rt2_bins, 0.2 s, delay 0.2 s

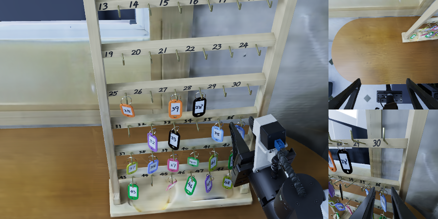R 488 -138 280, 94 31 11, 31 -95 3, 33. L 272 278 321, 48 1 -88, 1 -100 -1, 93. Camera -4 4 949, 62 -1 -78, 0 -100 1

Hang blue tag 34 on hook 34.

0 128 128 128 129 129 129 178 128 128 128 128 128 128 0
